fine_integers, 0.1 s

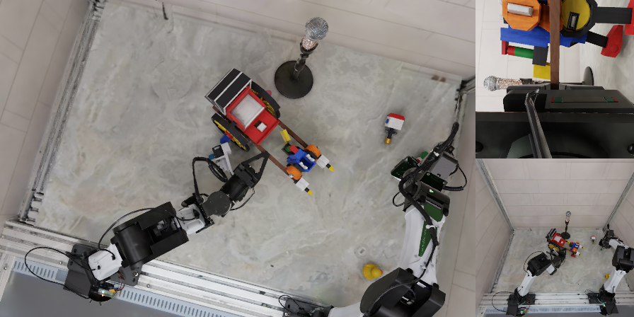R 462 -446 72, 42 -18 -89, 47 88 5, 27. L 391 -50 109, 88 -48 1, 1 -1 -100, 10. Camera 236 -15 1139, 13 3 -99, 24 -97 0
46150,-44628,7201,6592,25929,-953,2728,39125,-4991,10852,-9266,15575,-15751,981

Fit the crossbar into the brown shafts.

47020,-46538,5185,7426,25493,-1854,2744,39124,-4991,10851,-9267,15575,-15751,0
